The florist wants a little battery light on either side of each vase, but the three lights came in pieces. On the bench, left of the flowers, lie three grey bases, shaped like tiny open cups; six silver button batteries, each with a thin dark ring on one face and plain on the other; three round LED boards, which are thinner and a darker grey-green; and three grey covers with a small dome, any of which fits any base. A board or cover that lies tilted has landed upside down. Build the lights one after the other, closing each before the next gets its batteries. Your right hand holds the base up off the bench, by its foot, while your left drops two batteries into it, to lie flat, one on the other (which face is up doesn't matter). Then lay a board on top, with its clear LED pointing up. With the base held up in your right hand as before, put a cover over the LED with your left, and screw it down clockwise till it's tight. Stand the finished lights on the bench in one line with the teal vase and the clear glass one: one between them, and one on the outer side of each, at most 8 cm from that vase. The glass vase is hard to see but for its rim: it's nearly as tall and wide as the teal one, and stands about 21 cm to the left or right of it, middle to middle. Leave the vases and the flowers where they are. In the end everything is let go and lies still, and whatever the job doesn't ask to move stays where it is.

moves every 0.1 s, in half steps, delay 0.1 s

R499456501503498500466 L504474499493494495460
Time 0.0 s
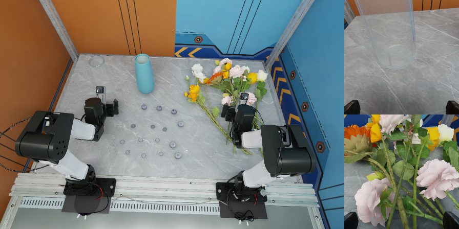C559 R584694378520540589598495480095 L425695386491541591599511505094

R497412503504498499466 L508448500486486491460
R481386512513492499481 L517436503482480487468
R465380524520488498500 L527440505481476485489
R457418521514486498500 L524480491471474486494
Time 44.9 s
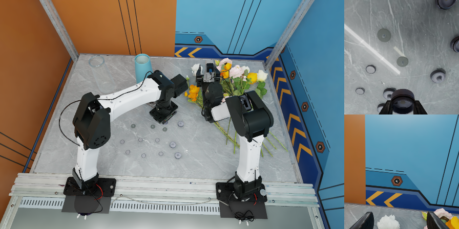C559 R542665414497485599599489501059 L495686352503600501570497571024

R408502474500480500500 L425434510500506489490
R409508475500480500500 L425436510500506489490
R407514477501480501500 L422438507499508490490
R407518480501480501500 L421438505499508490490
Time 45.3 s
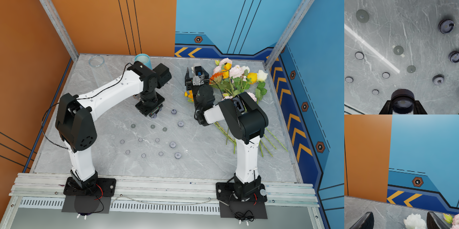C559 R528665409487485598599489512059 L483677356507600501570494572024

R407524480501480501500 L422438504500508492490
R405524479501480501500 L423438503502508490490
R403518478503480503500 L425436504502508490490
R430506486506486503500 L449448501502508490490
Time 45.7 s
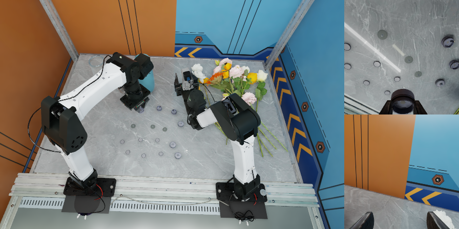C559 R514670405476487596597488522059 L470671358509600500569494572024

R433506483506486503500 L455448504505510490490
R429510479504484504500 L453446505508510488490
R413514474503482503500 L443438509509508486490
R426512479503484503500 L456444508510506488490
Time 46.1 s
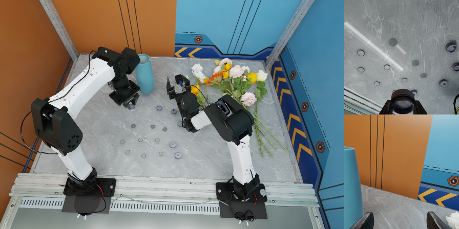C559 R504671402469486594595488529059 L461667359511599499570493571024

R429512476503484503500 L467456506509508492490
R429514473503484503500 L474472502506508495490
R415518464503480503500 L472478505503506494490
R426514470503484503500 L476478506506504495490
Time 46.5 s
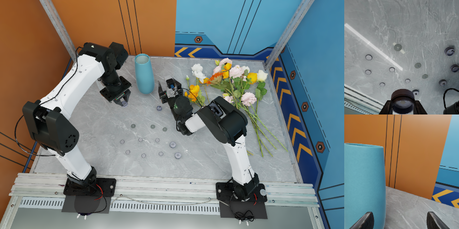C559 R493674396461487591592488538059 L455664360512599498570493571024

R428514466503484503500 L486478505506504495490
R428512466504484504500 L500478503506506495490
R418516459504480504500 L503478503506504495490
R432514465504484504500 L503480503509504495490
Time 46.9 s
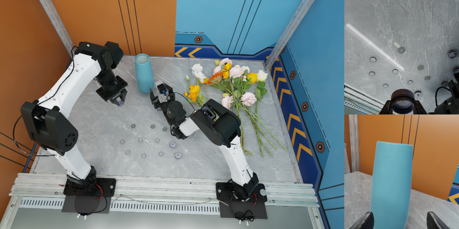C559 R482676390454486588589488545059 L454664360512599498571493570024

R435512459503484503500 L501482504507502496490
R434506455503482503500 L501484504507502496490
R423504443504480504500 L501484504507502496490
R435506454504482504500 L501488501504500496490
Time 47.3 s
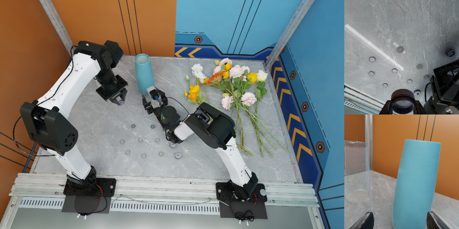C559 R475677384448486584586488551059 L454663360513599499572491569024

R438508451503482503500 L500492503
R440506447503482503500
R436502440503482503500
R441502445503482503500
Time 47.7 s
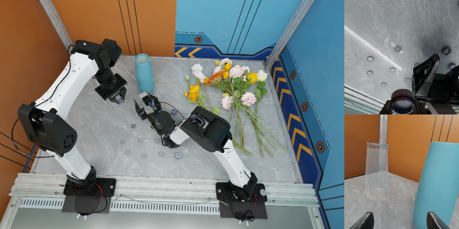C559 R467678377442486580581488557059 L454661360515599501571489569024

R449502451503484503500
R459502462503488503500
R462502465501488504500
R462502465501488504500
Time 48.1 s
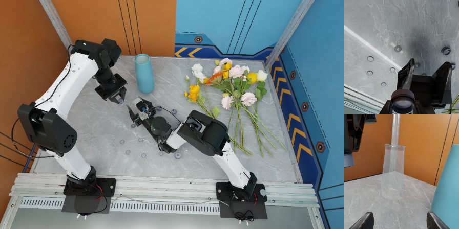C559 R462678370437486577578488562059 L454661360515599501571489569024

R464502468501490504500
R470502473503490503500
R474502478503492503500
R475502479503492503500
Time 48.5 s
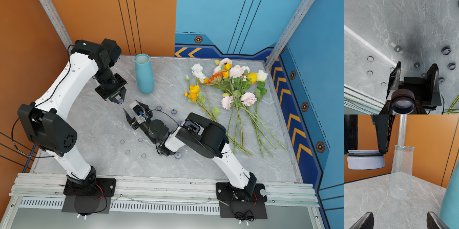C559 R459678366435486574576488564059 L454661360515599501571489569024

R474502478501492504500
R473502476501492504500
R475502482501492504500
R479502486503494503500
